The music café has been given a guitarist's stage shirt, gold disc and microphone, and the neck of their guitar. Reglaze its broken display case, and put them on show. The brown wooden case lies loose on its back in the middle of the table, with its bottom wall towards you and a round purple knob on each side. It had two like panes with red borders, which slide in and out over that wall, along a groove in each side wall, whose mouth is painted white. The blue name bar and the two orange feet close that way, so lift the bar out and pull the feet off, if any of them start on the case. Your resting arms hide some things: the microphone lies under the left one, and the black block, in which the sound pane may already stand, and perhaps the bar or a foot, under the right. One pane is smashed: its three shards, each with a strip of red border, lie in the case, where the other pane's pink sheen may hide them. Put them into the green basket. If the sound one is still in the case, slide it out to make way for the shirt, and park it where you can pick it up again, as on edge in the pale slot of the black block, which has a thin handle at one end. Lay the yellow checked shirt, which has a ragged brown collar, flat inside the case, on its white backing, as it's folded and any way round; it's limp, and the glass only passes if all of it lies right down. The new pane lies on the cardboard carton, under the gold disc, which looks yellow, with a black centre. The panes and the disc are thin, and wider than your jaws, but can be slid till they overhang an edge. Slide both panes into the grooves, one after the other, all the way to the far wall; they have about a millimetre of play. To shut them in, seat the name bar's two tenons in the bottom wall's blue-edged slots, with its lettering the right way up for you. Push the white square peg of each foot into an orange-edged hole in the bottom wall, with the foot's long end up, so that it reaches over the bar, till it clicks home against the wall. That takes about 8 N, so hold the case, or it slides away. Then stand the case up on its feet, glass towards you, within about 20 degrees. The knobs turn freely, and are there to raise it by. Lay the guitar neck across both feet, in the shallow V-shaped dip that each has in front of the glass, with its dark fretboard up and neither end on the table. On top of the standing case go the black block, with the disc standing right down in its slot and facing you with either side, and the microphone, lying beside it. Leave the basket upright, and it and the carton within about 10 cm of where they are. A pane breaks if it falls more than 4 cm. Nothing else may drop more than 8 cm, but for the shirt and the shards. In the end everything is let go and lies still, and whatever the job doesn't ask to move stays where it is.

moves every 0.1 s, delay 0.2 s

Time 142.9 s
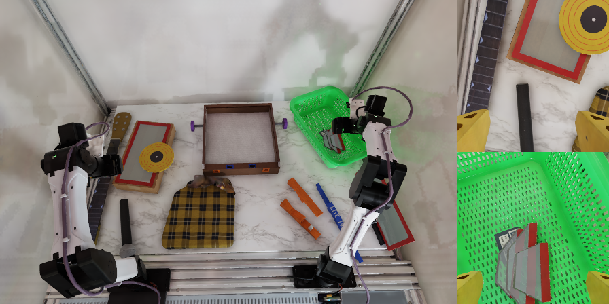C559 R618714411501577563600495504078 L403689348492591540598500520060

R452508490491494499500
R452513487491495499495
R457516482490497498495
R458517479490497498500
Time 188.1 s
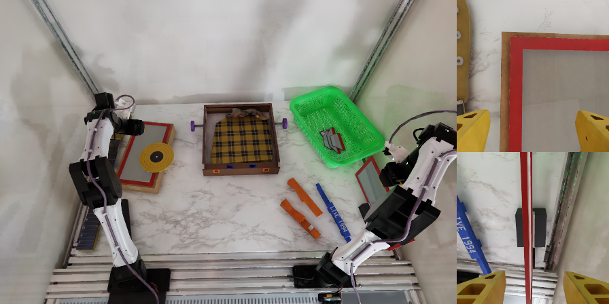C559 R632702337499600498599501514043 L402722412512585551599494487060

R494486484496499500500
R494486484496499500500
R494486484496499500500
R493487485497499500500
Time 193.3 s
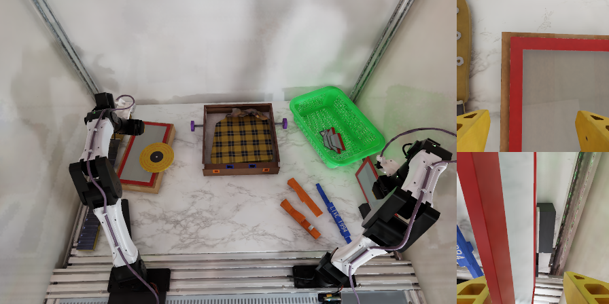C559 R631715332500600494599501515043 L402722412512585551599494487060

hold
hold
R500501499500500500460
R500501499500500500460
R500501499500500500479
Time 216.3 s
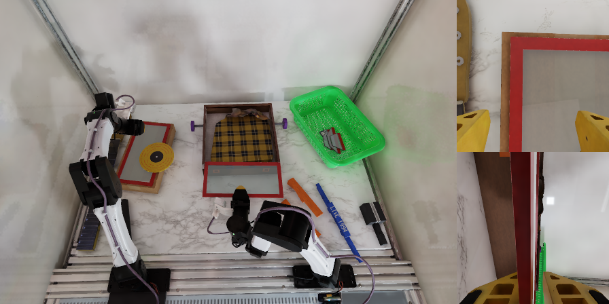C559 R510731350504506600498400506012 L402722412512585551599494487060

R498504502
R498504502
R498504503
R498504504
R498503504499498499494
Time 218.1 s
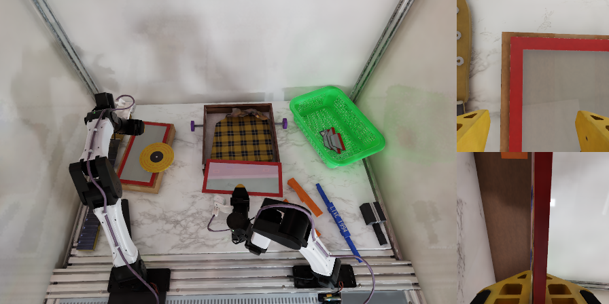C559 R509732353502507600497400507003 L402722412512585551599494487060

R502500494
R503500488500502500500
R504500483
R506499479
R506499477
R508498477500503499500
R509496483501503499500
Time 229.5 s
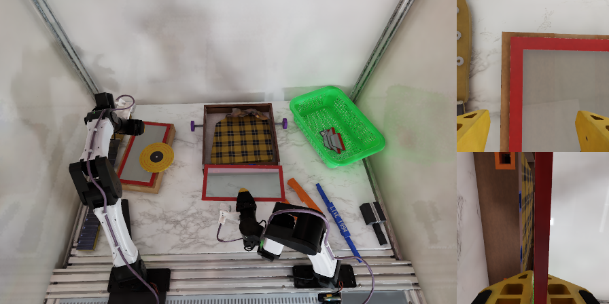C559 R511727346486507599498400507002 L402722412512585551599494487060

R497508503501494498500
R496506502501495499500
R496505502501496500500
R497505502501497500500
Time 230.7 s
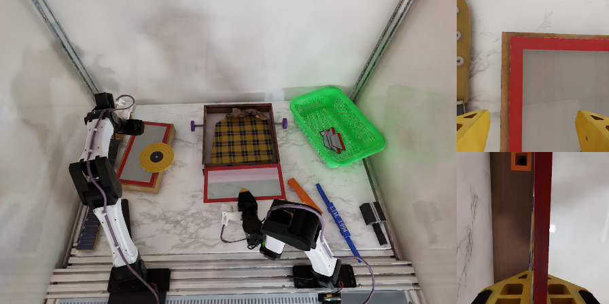C559 R512731348481510598493401509002 L402722412512585551599494487060

R498495500502499504500
R498495500502499504500
R498495500502499504500
R498495500502499504500
R498495500502499503500
R498495500502499503500
R498494500502499503500
R498495500502499503500
R498495500502499503500
R498495500502499503500
R498494500502499503500
R498494500502499503500
R499495500502500503500
R499494500502500503500
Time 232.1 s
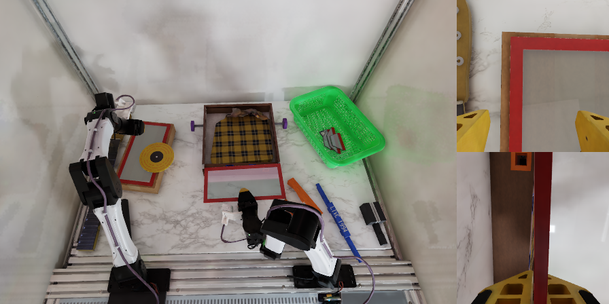C559 R512731348481510598493401509002 L402722412512585551599494487060

R500494500502500503500
R499493500
R498492500501500502500
R498493500
R499494500
R498494500501500501514
R498494500500500500507
R499494500501501501507
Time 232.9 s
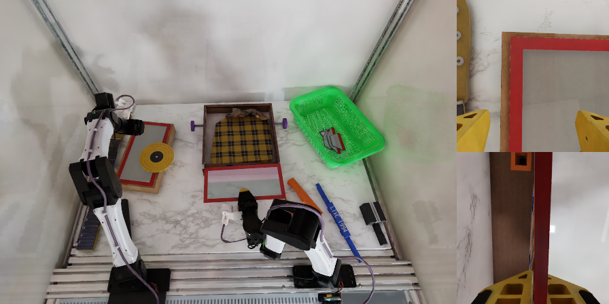C559 R511731348481510598493401509003 L402722412512585551599494487060

R502494501
R502494501501503501500
R502495501
R501494504
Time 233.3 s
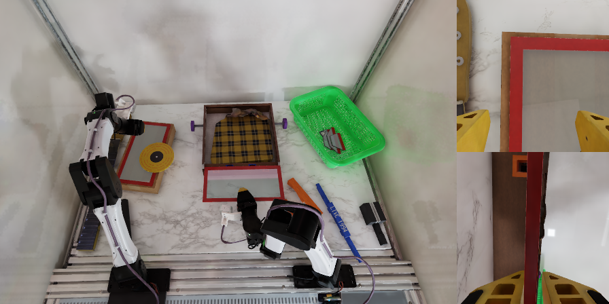C559 R510731348478510597493401509010 L402722412512585551599494487060

R500494507501501502500
R500495510
R499496513
R499496516
R500498516
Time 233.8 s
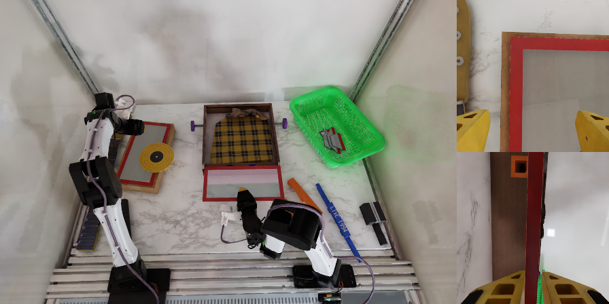C559 R510731348478510597493401508010 L402722412512585551599494487060

R500500512
R501502510500501500500
R501503511
R502503510500502500500
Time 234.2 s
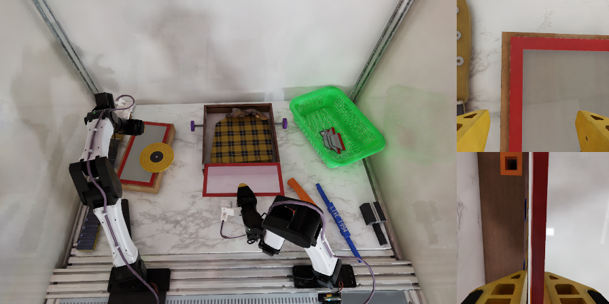C559 R510729352478508597495400507010 L402722412512585551599494487060

R502504508
R502505505
R501506505
R501507505
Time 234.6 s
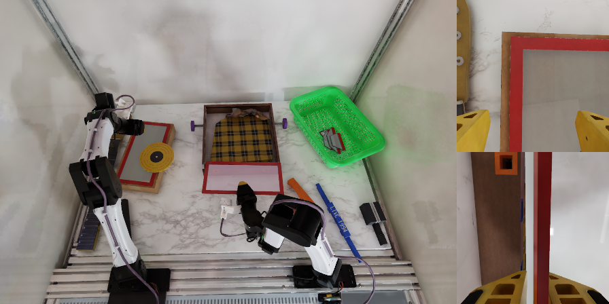C559 R510729353479507597496400507010 L402722412512585551599494487060

R501507505
R501507505
R502508505499501499495
R503509506500501499495
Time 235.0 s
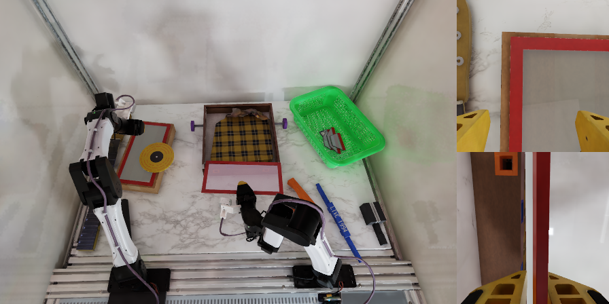C559 R510729353479507597496400507010 L402722412512585551599494487060

R503507504
R501503503
R500499502
R500499502
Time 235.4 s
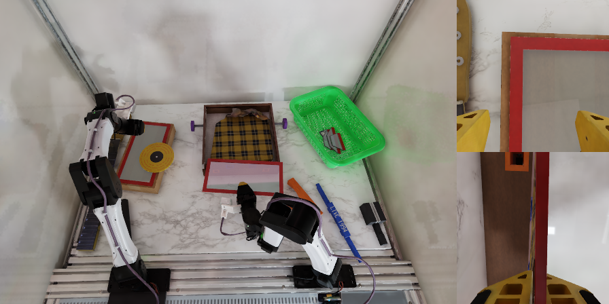C559 R511731354480509598494401508002 L402722412512585551599494487060

R500499502
R500499502
R500498502
R500497501
R500496501
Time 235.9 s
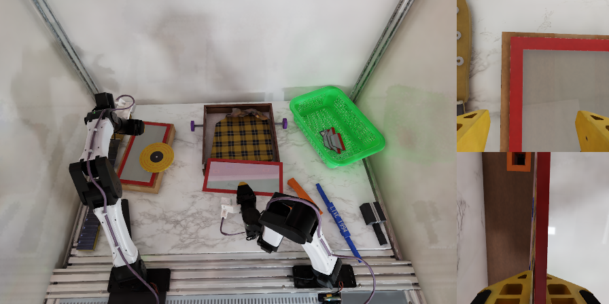C559 R511732355480510597494401508002 L402722412512585551599494487060

R500496500
R500495500501500503500
R500495500502500503500
R500495500502500503500
R500495500502500503500
R500495500502500503500
R500495500
R500495500502500503500
R500495500502500503500
R500495500502500503500
R500495500
R500495500
R500495500
R500495500
R500495500502500503500
R500495500
R501496495501501501500
R503496490500502500500
R503495485
R504494481
R504494479
R505494479
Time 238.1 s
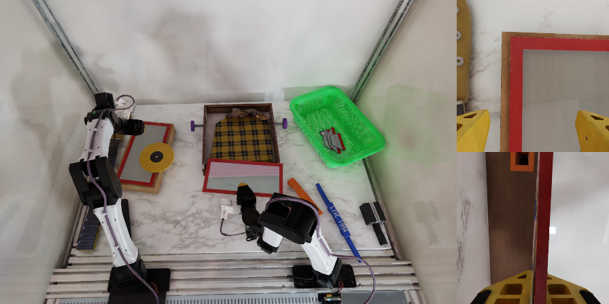C559 R510733353480510597494401509002 L402722412512585551599494487060

R505493480
R505493480
R505493485
R506490490501502500500
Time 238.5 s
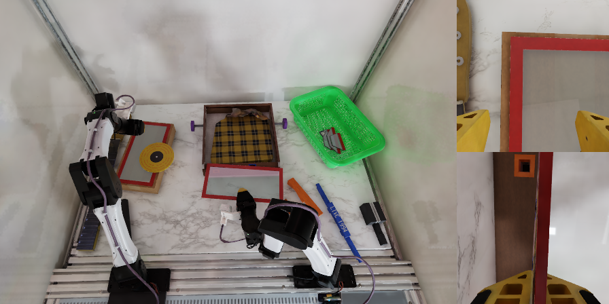C559 R510732348479510597493401509002 L402722412512585551599494487060

R507487494501502501500
R506481495502502502496
R504476496502502502500
R504481496
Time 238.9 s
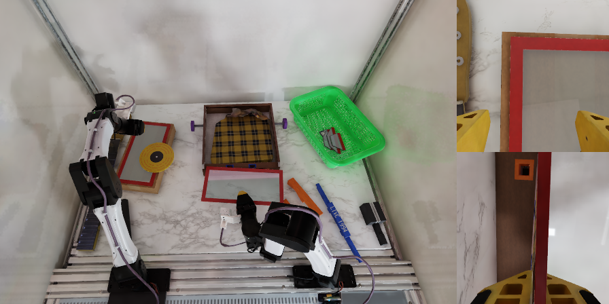C559 R510731345479509597494401508002 L402722412512585551599494487060

R505490496
R505501495498502495499
R505504495498502494499
R505504495498502494499
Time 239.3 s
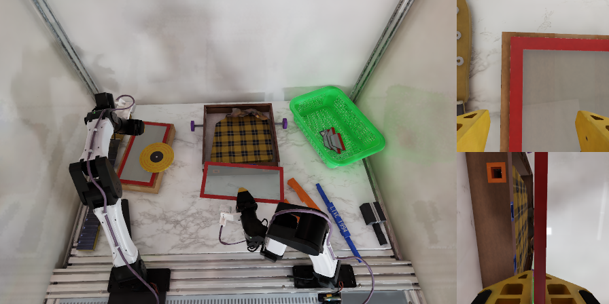C559 R509725345478505597500400505002 L402722412512585551599494487060

R506504496498502494499
R505505497498501494499
R504506498497501494499
R502509499497501493499
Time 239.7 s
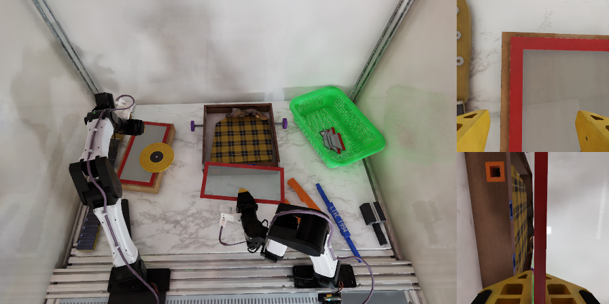C559 R510723345479504598501400505002 L402722412512585551599494487060

R501512499497500493499
R501515499496500492499
R501515499496500492499
R501514500496500492499
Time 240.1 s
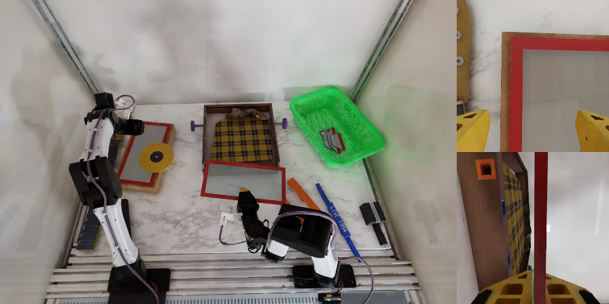C559 R511722344480503598502400504002 L402722412512585551599494487060

R500511500497500494499
R500507500498500496499
R500503500
hold
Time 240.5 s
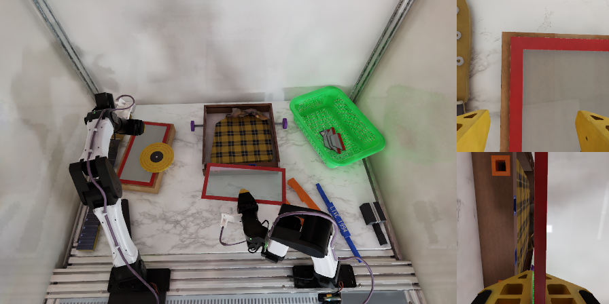C559 R511725344480508598495400507002 L402722412512585551599494487060

hold
hold
hold
R496501501499495501500
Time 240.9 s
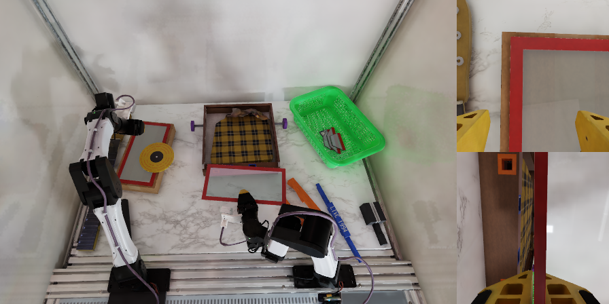C559 R511726344481509598494400508002 L402722412512585551599494487060

R492504503497491501499
R491504505495489502499
R491503506495489502500
R494499507496490504499
R495498507497491505500
R497500506498494504499
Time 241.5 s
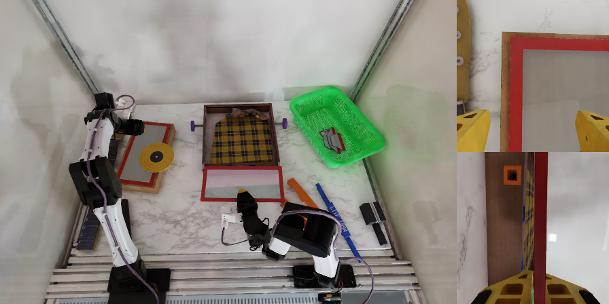C559 R509727345474512596494401511002 L402722412512585551599494487060

R497501505499496504499
R497503504500497504500
R498506504500498503500
R499508505
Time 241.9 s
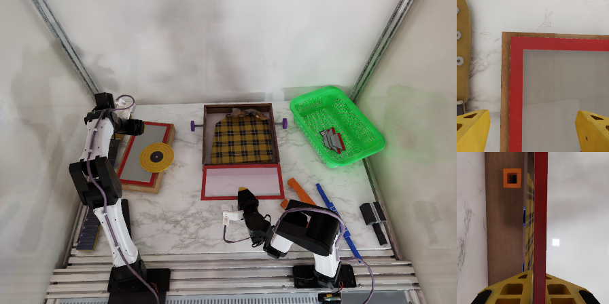C559 R509727347470513594496401512002 L402722412512585551599494487060

R499509504499499502499
R498505504
R498504503
R498504503500498501514
